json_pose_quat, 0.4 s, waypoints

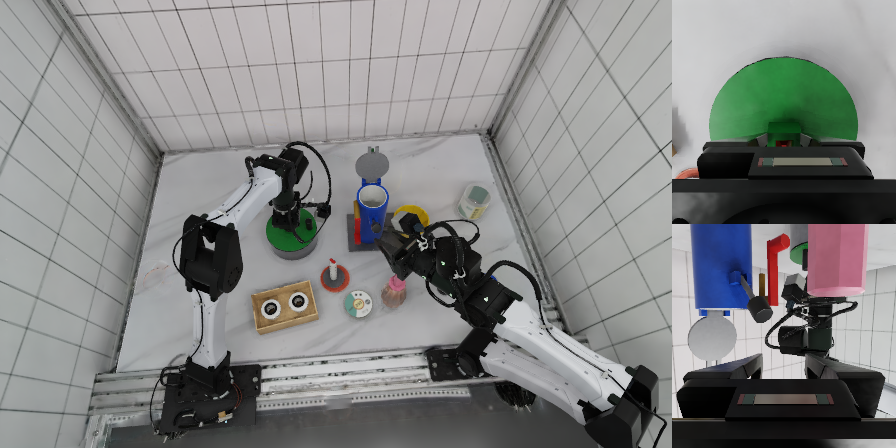R 239 -108 243, 74 62 -26, -64 77 0, 41. L 382 120 83, 2 0 -100, 100 -8 2, 28. Camera -121 13 933, 50 -2 -86, -7 -100 -2
{"right": {"position": [0.239, -0.108, 0.243], "rotation": [0.573, -0.270, 0.746, 0.206], "gripper": 0.041}, "left": {"position": [0.382, 0.120, 0.083], "rotation": [0.007, 0.735, 0.678, 0.005], "gripper": 0.028}}

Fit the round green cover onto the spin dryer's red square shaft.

{"right": {"position": [0.239, -0.108, 0.244], "rotation": [0.573, -0.270, 0.745, 0.207]}, "left": {"position": [0.383, 0.120, 0.083], "rotation": [0.008, 0.735, 0.678, 0.006], "gripper": 0.050}}
